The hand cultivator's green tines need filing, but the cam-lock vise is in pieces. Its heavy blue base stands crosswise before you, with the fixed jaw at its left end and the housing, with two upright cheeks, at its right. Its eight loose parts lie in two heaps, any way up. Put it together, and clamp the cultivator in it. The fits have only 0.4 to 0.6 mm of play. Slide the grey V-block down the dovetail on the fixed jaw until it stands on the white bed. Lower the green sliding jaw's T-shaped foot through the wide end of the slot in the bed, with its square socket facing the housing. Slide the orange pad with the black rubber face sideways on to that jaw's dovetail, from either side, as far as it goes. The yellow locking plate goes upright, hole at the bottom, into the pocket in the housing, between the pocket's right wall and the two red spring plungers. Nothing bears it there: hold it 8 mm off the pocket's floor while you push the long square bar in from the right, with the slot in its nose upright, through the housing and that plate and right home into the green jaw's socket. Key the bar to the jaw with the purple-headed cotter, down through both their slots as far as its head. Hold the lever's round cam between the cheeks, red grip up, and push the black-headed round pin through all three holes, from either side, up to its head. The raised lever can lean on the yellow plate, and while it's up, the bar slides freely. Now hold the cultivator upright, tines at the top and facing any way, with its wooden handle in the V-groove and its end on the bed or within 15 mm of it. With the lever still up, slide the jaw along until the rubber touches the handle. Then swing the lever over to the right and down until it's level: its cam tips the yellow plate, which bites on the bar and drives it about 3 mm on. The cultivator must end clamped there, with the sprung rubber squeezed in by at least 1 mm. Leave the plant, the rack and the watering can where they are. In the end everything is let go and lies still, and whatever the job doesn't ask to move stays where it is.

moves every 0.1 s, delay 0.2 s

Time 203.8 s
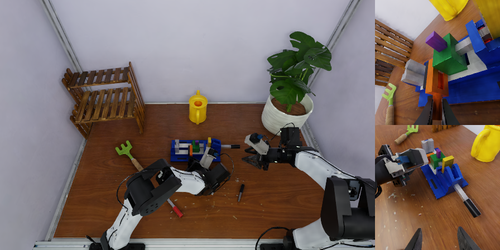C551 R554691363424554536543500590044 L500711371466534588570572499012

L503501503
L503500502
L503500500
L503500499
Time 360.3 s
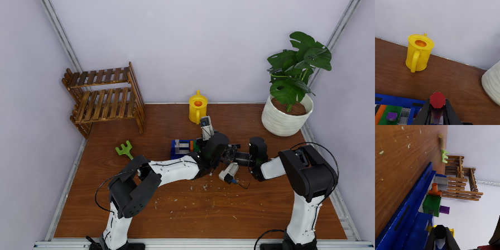C551 R524702369407524529475403500013 L522678387509528596595468500016

R501499503
R501499503
R500499503
R500500502
R500500500
R499500499
R499500498
R499501496
R499501496
R499501495
R499501495
R499501495
R499501495
R499501495
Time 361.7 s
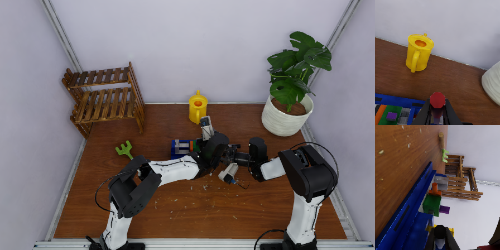C551 R524703369408524530475403500013 L522678387509528596595468500016

R499500495
R499500495
R499500495
R500500495
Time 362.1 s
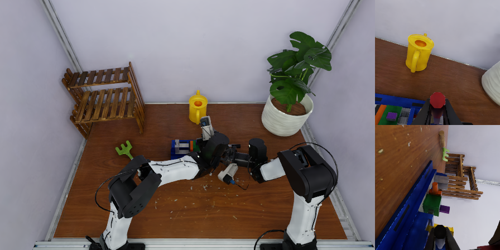C551 R524703369408524532475403499013 L522678387509528596595468500016

R500500495
R500500495498498501500
R500500496498498501500
R499501496498498501500
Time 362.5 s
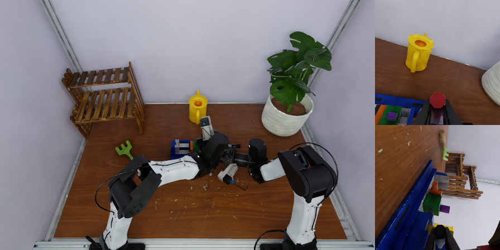C551 R524703369408524532475403499013 L522678387509528596595468500016

R499501496
R499501496
R500501496
R500501497
R500501497
R500501498
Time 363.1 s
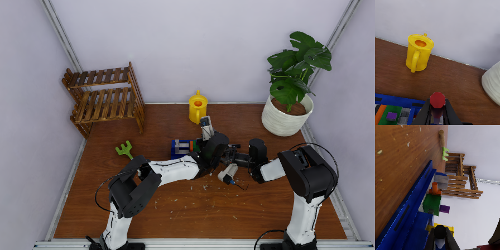C551 R524703369408524532475403500013 L522678387509528596595468500016

hold
hold
hold
hold
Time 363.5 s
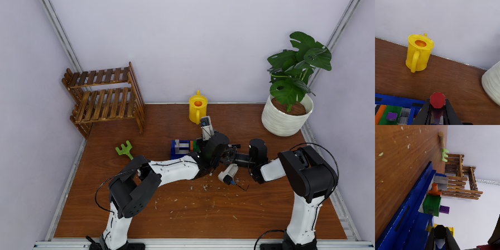C551 R524702368408523531475403500013 L522678387509528596595468500016

R499500500
R500500500
R500499501
R501499502
R501498504
R502498505
R501498507
R501498508
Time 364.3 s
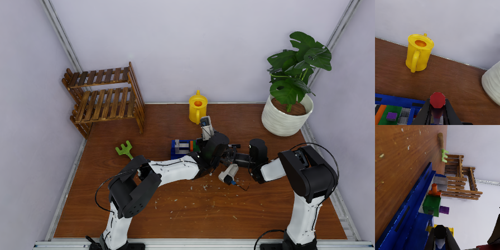C551 R524702368407523530476403500013 L522678387509528596595468500016

R501498509
R501499510
R501499510
R500499510502502499500
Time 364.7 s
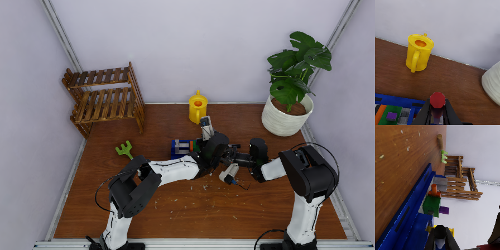C551 R524702368407523529476403501013 L522678387509528596595468500016

R500500509502502499500
R500500509502502499500
R500500509502502499500
R500500509502502499500
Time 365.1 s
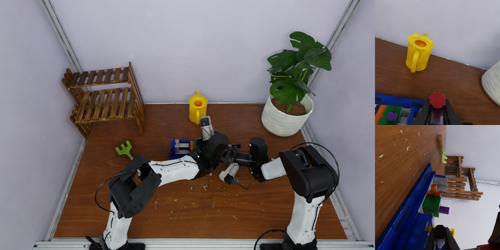C551 R524702368407523529476403502013 L522678387509528596595468500016

R500500507
R500500505
R500500505
R500500505
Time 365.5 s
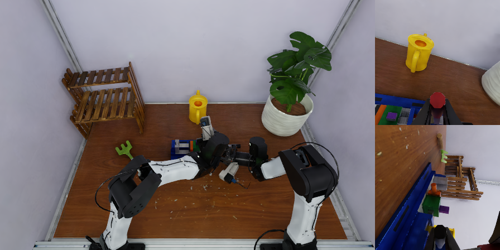C551 R524702369407523529476403502013 L522678387509528596595468500016

R501500505
R501500505
R501499505
R501499505
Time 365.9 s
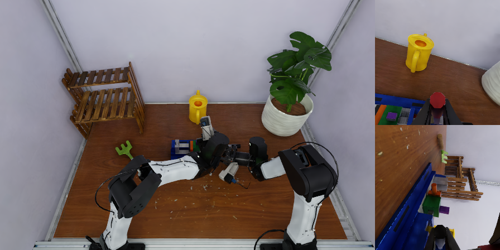C551 R524702369407523528476403501013 L522678387509528596595468500016

R501499505
R501499505
R501499505
R501499504
R501499504
R500500503
R500500501
R500500500
R499501498
R499501497
R499501496
R500501496
R500501496
R500501496
R499501495
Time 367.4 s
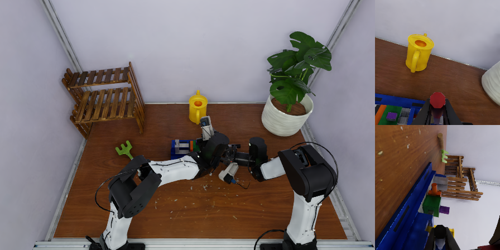C551 R524702369407523529476403500013 L522678387509528596595468500016

R499501495
R499501495
R500500496
R500500495
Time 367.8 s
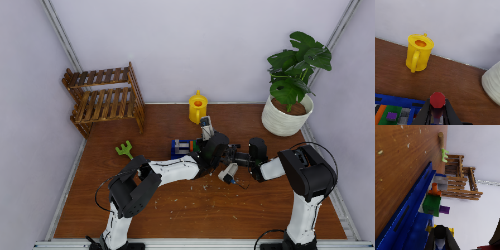C551 R524703369408523531475403499013 L522678387509528596595468500016

R500500495
R500500495
R500500495
R500500495
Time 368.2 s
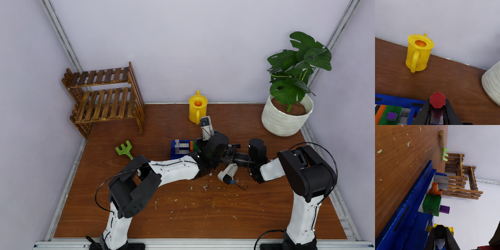C551 R524703369408523532475403499013 L522678387509528596595468500016

R500500496
R500500496
R500500497
R500500497
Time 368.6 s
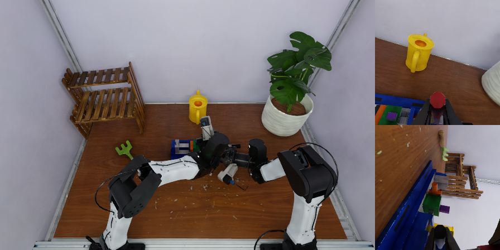C551 R524703369408523532475403500013 L522678387509528596595468500016

hold
hold
hold
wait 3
R500500500
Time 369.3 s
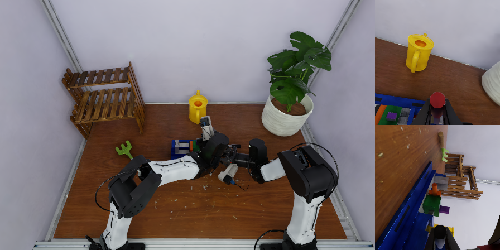C551 R524702368408523531476403500013 L522678387509528596595468500016

hold
R501500502
R501499503
R502499504
R502499506
R501499507
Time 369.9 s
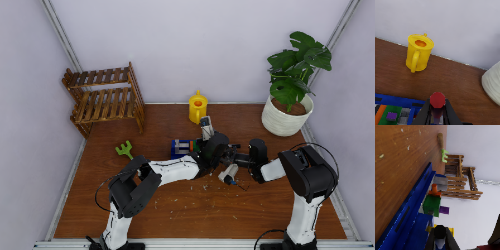C551 R524702368407523530476403500013 L522678387509528596595468500016

R501499508
R501499509
R501499511
R500500510
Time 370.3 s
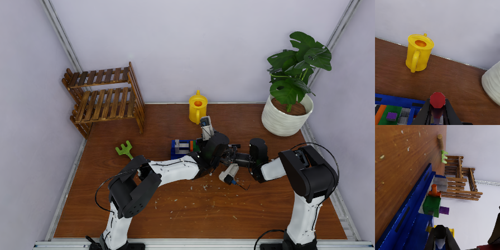C551 R524702368407523529476403501013 L522678387509528596595468500016

R500500510503502499500
R500500510503502499500
R500500510503502499500
R500500510503502499500
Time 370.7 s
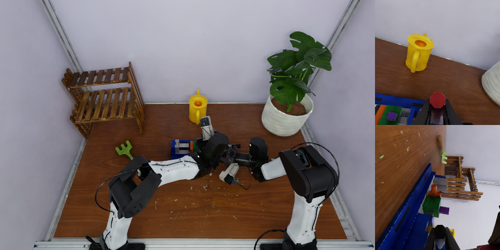C551 R524702368407523528476403501013 L522678387509528596595468500016

R500500509503502499500
R500501508
R500501506
R501501505
R501500505
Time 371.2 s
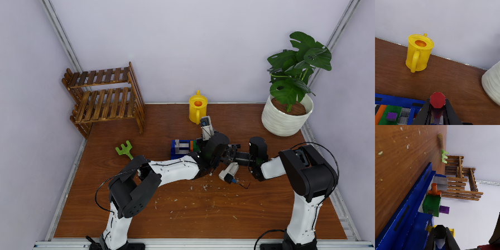C551 R524702369407523529476403501013 L522678387509528596595468500016

R501500505
R501500505
R501500505
R501500505
R501500505
R501500505
R501499505
R501499505
R501499505
R501500504
R500500503
R500500501
R500500500
R499500499
R499500497
R499501496
R500500496
R499500496
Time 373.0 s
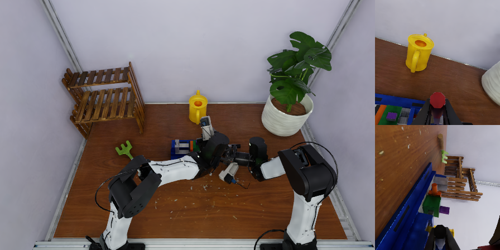C551 R524703369407523529476403500013 L522678387509528596595468500016

R499500495
R499500495
R500500495
R500500495
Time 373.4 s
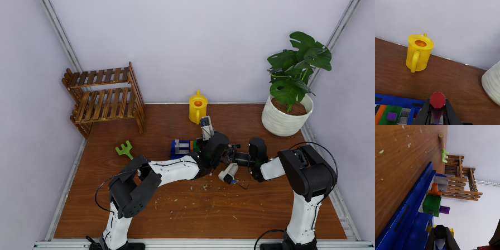C551 R524703369407523530475403499013 L522678387509528596595468500016

R500500495
R500500495
R500500496
R500500496
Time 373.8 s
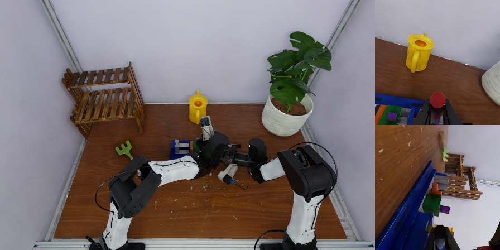C551 R524703369408523532475403498013 L522678387509528596595468500016

R500500495
R500500496
R500499497
R499499498
